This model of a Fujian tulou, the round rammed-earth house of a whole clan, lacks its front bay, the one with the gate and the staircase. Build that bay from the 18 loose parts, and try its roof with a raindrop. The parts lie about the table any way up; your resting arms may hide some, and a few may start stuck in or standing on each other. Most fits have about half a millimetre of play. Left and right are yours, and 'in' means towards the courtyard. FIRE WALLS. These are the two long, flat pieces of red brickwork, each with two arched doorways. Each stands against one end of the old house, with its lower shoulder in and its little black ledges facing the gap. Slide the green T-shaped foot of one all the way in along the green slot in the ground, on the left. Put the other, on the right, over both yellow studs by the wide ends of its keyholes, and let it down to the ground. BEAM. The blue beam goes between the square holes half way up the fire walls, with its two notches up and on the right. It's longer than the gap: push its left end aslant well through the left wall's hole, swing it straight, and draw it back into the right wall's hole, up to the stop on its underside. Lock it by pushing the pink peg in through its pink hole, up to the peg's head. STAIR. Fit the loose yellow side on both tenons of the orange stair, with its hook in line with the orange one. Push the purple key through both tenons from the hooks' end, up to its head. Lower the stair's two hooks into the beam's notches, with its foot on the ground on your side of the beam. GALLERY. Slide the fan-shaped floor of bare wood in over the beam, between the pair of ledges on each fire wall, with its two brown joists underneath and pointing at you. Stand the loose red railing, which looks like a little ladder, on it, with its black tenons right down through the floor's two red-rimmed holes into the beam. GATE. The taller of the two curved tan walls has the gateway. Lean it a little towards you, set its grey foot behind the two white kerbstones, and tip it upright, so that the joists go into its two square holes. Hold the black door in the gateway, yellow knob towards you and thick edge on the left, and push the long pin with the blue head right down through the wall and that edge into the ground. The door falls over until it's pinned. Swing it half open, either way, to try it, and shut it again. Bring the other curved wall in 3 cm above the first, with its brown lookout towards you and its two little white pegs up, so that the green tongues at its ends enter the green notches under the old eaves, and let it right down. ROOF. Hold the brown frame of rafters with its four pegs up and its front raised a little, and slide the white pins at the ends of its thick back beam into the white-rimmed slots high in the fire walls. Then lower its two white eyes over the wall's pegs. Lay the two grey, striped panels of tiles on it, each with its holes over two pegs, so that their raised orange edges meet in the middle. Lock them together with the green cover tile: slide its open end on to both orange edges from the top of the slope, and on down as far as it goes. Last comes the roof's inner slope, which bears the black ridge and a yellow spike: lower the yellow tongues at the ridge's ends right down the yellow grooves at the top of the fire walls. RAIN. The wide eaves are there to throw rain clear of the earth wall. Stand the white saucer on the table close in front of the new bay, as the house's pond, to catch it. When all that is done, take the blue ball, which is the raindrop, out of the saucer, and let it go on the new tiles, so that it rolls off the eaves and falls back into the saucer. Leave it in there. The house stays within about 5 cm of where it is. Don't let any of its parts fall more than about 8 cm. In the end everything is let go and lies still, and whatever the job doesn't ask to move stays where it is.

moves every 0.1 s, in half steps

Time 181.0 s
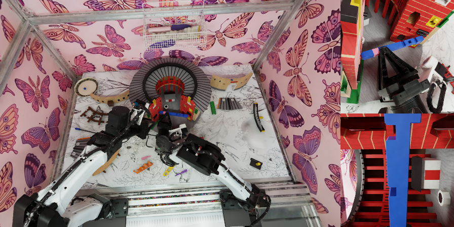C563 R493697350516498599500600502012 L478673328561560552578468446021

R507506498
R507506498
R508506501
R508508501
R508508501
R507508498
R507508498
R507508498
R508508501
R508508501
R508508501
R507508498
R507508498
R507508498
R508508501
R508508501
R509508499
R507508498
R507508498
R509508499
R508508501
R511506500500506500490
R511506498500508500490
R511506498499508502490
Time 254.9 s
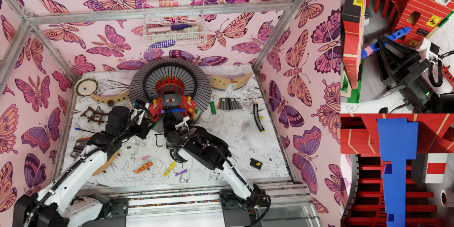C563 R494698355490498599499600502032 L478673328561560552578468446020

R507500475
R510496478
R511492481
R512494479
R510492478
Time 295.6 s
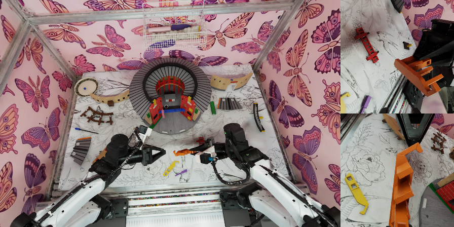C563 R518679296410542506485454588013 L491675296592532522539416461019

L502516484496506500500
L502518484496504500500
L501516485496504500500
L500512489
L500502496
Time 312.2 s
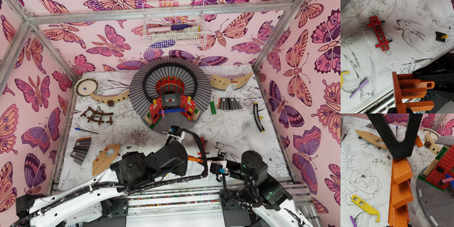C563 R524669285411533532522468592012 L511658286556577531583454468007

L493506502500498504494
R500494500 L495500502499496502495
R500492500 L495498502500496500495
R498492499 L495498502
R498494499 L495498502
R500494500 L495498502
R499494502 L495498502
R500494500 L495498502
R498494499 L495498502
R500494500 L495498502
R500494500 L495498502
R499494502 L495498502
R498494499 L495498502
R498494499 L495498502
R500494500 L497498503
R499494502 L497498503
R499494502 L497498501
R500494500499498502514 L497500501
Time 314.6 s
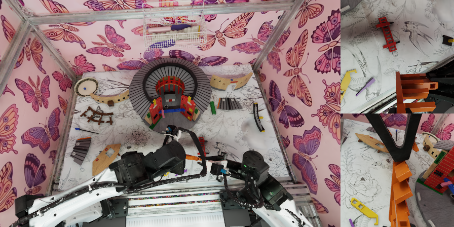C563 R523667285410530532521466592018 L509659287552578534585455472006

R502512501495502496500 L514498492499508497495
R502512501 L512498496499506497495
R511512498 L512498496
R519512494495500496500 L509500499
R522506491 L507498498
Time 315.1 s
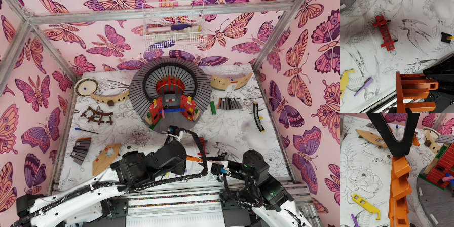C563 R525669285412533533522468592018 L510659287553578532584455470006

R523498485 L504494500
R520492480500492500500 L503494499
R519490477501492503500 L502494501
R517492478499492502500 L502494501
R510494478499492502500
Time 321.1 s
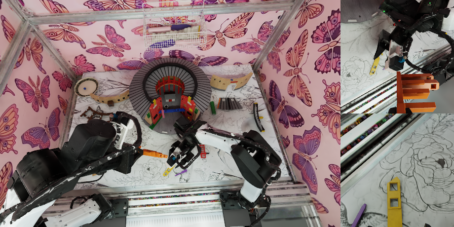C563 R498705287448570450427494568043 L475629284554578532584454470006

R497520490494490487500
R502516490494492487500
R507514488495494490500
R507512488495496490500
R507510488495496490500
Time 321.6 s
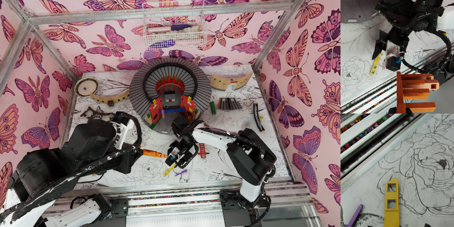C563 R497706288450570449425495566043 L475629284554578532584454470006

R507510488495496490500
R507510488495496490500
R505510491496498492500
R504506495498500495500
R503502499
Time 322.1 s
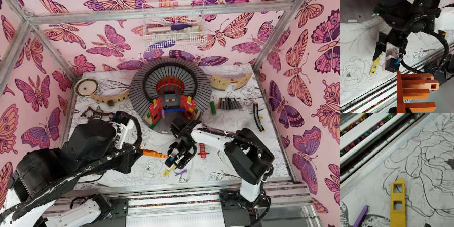C563 R498707286454571447424499565043 L475629284554578532584454470006

hold
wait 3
R488510498
R478518492499504502500
R471528485
R470532482
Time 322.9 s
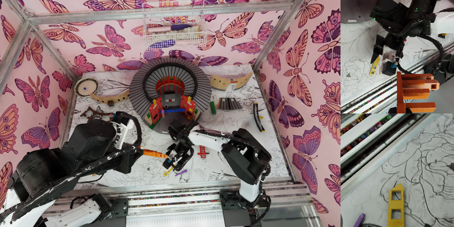C563 R495710284454571447424500565043 L475628284554578532584454470006

R478534479
R482532480
R487526484499502502500
R488522487
R491518490
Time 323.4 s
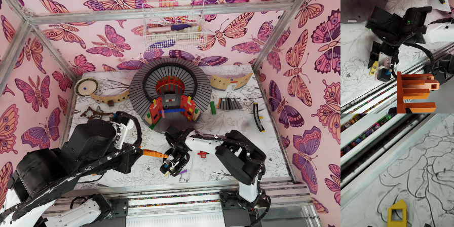C563 R492715280454571447424500565043 L475628284554578532584454470006

R495516492
R496512492
R498512493
R500510494
R500508496
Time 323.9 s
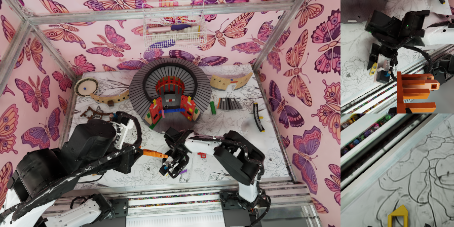C563 R492716279454571447424500565043 L475628284554578532584454470006

R500506496
R501506496
R501506496
hold
R498500499498500499460
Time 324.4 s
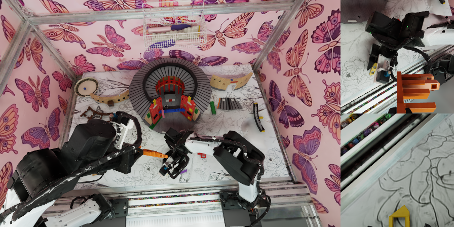C563 R492717279454571447425500566033 L475628284554578532584454470006

R500500500498500499460
R500500500500500500477
R500500500500500500482
R500500500500500500482
R500500500500500500482
R501490498
R503478499499500497490
R501462498
R501444498
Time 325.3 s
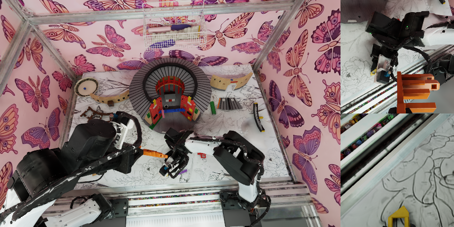C563 R493716278455571446425503566018 L475628284554578532584454470006

R495428502501500503490
R493416506504500506490
R493432506504500506490
R497452503
R500470500
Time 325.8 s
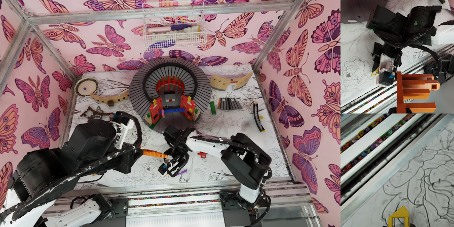C563 R492709279455571446425502566018 L475628284554578532584454470006

R500474500
R497474501
R497474503
R497476503
R495480502
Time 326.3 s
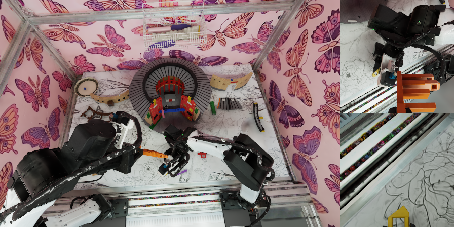C563 R492706279454571447425501566018 L475628284554578532584454470006

R497490503
hold
hold
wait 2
R504502506495510490490
R511502511491520479490
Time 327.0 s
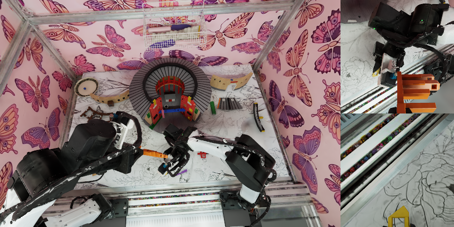C563 R492705279454571447426502567018 L475628284554578532584454470006

R513500516490532471490
R516502519488538463490
R516500521489540460490
R514496526492542459490
R515494527492544459490
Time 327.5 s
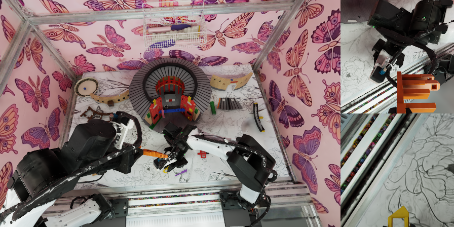C563 R493704281458576450444521580018 L475628284554578532584454470006

R520494527492546459490
R522494526491548460490
R522492527493548461490
R519492529495548462490
R519492529494548464490
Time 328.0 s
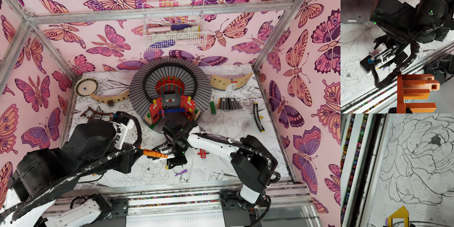C563 R495702284463582456473536589018 L475628284554578532584454470006

R519492529496548464490
R522490527496550464490
R521488529498550465490
R521488529498550465490
R523488530498552465490
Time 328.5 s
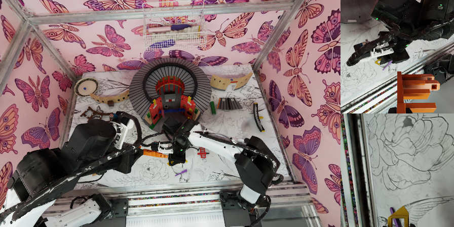C563 R497700288468587461507543590018 L475628284554578532584454470006

R523488530497552467490
R525488531499552468490
R525486531501552468490
R525486531503552469490
R526484529503552469490
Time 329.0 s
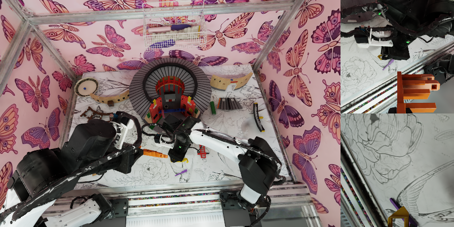C563 R500698291474591467541541581018 L475628284554578532584454470006

R526484529502552471490
R527484531504554472490
R527484531504554472490
R527482531506554472490
R527480531506554472490
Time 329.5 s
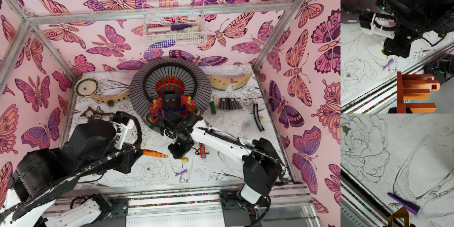C563 R503694294480594473570533563018 L475628284554578532584454470006

R529480530508556473490
R529480530508556473490
R532480529510556474490
R531480531509556476490
R531480531511556476490
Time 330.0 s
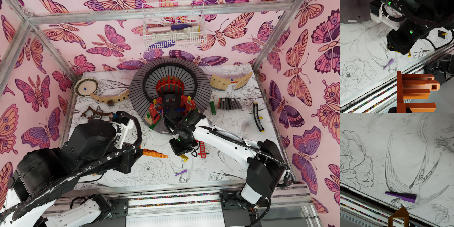C563 R507691297486597479590521537018 L475628284554578532584454470006

R531478531511556476490
R532478529513556477490
R534478530513556477490
R536476530513556477490
R536476530515558478490
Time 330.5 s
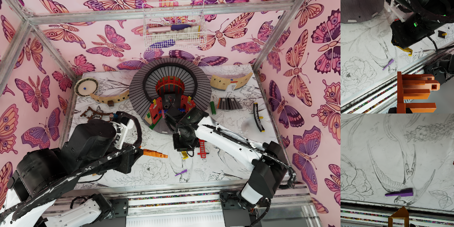C563 R511687300491599485599510506018 L475628284554578532584454470006

R536476530515558478490
R538476529517558478490
R538474529517558478490
R538472529518558479490
R540472530518558479490
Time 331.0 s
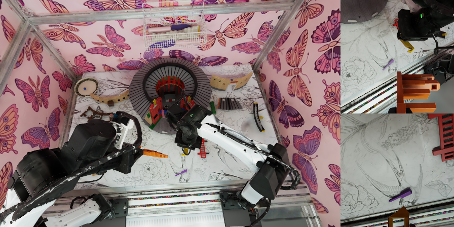C563 R515682302498600492596500473018 L475628284554578532584454470006

R541472528520558482490
R543472529520558482490
R543472529520556482490 L514502514502492490495
R543470529522556481490 L531504526505482481495
R543472529522556481490 L544518531504476472495
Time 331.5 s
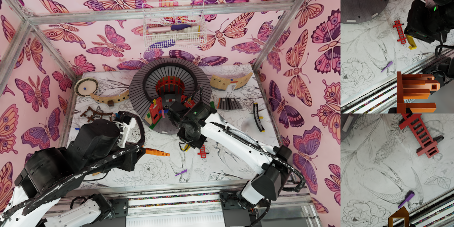C563 R519677305504600498582496443018 L477632286555577534584451475006

R544470529524556481490 L552520532507472464495
R544470536523556483490 L558526528507470460495
R545468540523554483490 L560528529505468457495
R540470551523548485490 L561530531505466457495
R535474560521542484490 L561530531504466455495
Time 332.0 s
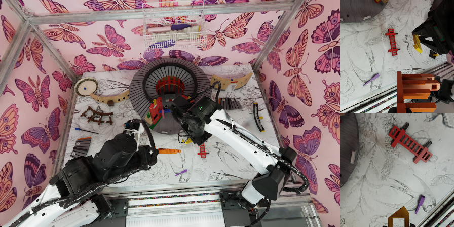C563 R523671310508600506560500420018 L487647289560569541578438490006

R531484576518534485490 L563528532504466455495
R528496590515530484490 L563524532505468453495
R525508569508520484490 L561520536507468453495
R522512543506510483490 L558518539506470455495
R521512518504504484490 L556516549505472457495
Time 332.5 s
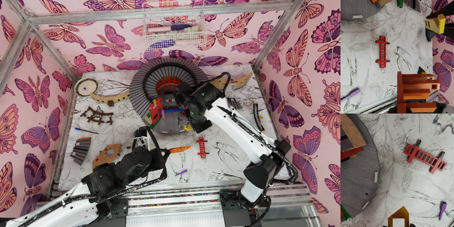C563 R525668321510599509547504412018 L496661293563559550566425504006

R518510513503502486490 L555518557505474459495
R516510515505500487490 L550524561503476463495
R514510514505500487490 L541524560504478467495
R512510513504500489490 L530506550506482472495
R509508510503500493490 L521500546507484477495
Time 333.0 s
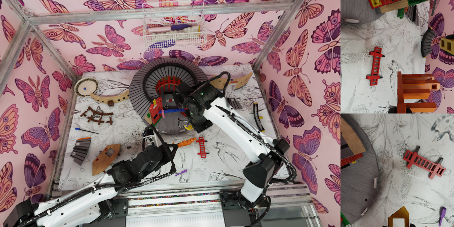C563 R527669322514598511547503412018 L503672301564552557554417514006

R506506507 L516500542505486481495
R503502503 L512508541503488486495
L509512533502490490495
L507508526503492493495
L507504522503494493495
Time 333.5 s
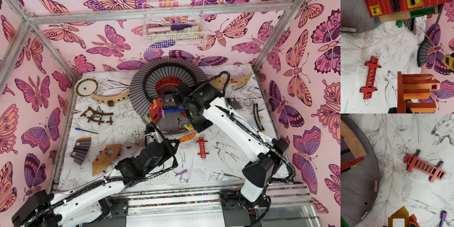C563 R527669322516598512547503412018 L505676307563549560549415518006

L506504519503494493495
L504506518502494494495
L504506517502494494495
L504506517502494494495
L503506516502496494495
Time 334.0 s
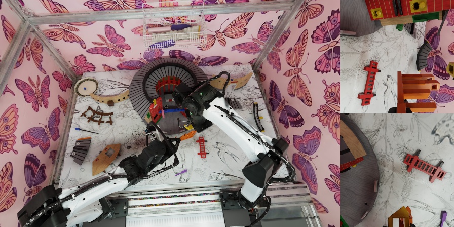C563 R527669323516598512547503412018 L506679309563548562547414520006

L500502513503496497495
L501498509
L502494505
L502496505
L500498504
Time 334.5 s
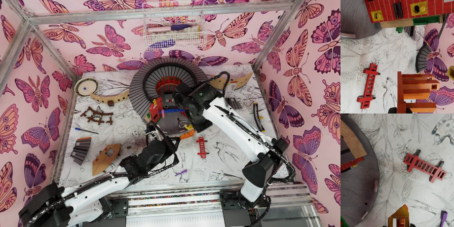C563 R527670323516598512547503412018 L506679310562547562546413520006

L500498504
hold
hold
hold
hold
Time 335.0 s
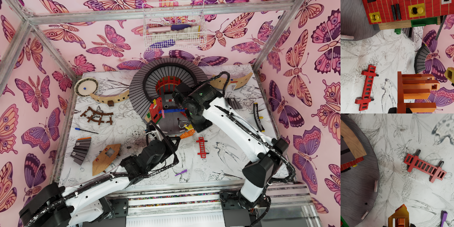C563 R527670323516598512547503412018 L506679311562546563545413519006

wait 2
R496506494501500498490
R492510493501500496490
R493514491502500494490
R490512492502500494490
R494508498504502495490
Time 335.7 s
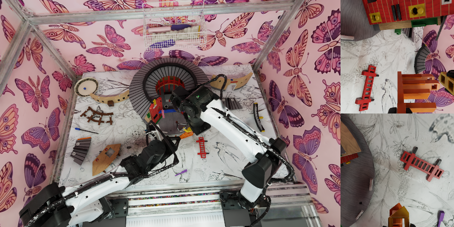C563 R526672320517598510548501412018 L506679311562546563545413519006

R496508500504504495490
R496512500505504493490
R496514499505502491490
R496516499505502491490
R499512502505502491490
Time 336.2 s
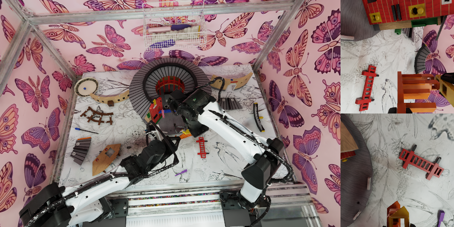C563 R525673319518598510548500412018 L506679311562546563545413519006

R502506505505504493490
R502504507505504493490
R502504507504502495490
R502504507504502495490
R502502507504502495490
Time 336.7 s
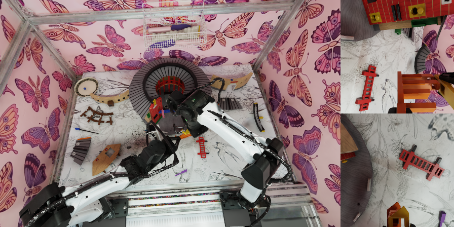C563 R525674319519597511547501412018 L506679311562546563545413519006

R502502505502502494490
R500502504
hold
R499494502
R500494500
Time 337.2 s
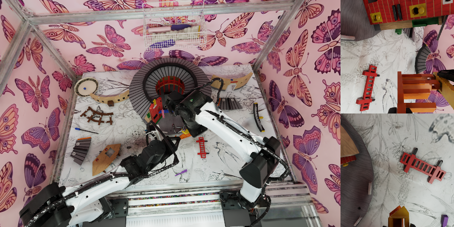C563 R525675320521597512546501411018 L506679311562546563545413519006

R501496498
R501498496
R501498496
hold
hold
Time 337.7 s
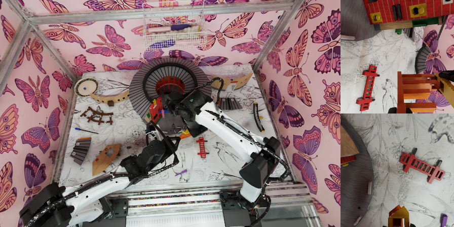C563 R525674320522597512546500411018 L506679311562546563545413519006

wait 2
R501498503502500501490
R504496506
R504496506503498503490
R504496508
R504496506
R502496505
R502496505
R502496505
R503496503
R504496501
R504494501
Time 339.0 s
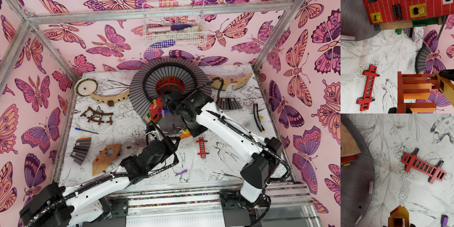C563 R525674320521597513547502412018 L506679311562546563545413519006

R502496501
hold
hold
hold
R500502500
R502504501
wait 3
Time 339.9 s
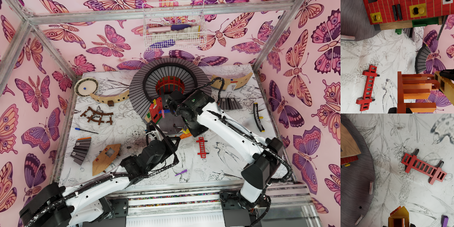C563 R525674320520597513547502412018 L506679311562546563545413519006

hold
R496500500
R494500498503500499490
R494500498
R496502499
R496502499
R496502499
R494502498
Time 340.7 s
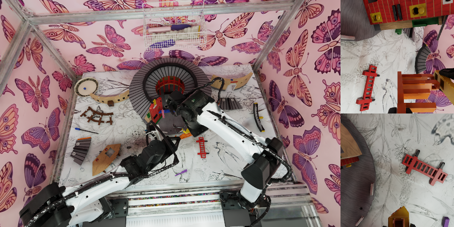C563 R525674321521597514547502412018 L506679311562546563545413519006

R494502498
R493506497
R493508497
R494510498
R494512498
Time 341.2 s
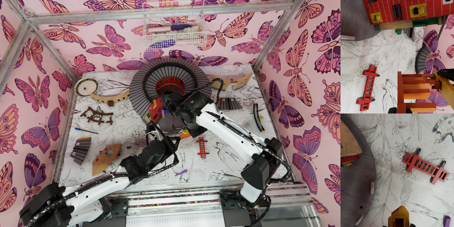C563 R524675320521597514547503412018 L506679311562546563545413519006

R494512498
R494512498
R494510498
R496508499
R496506499
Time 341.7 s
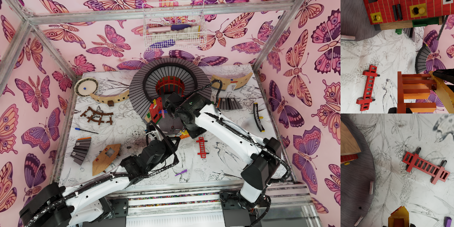C563 R524676320521597514547503412018 L506679311562546563545413519006

R498504499
R498504499
R498504499
R498504499
R498504499
R498504499
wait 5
R497504501
R497506501
R496510500
R493514497
R491516496
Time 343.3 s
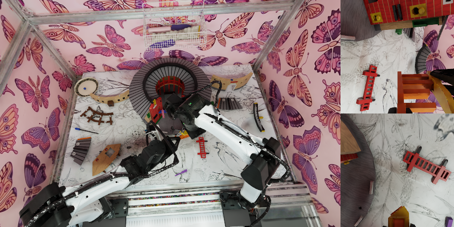C563 R523677320521597515547503412018 L506679311562546563545413519006

R491516496
R491516496
R491516496
R489516496495500502490
R485516494494498504490
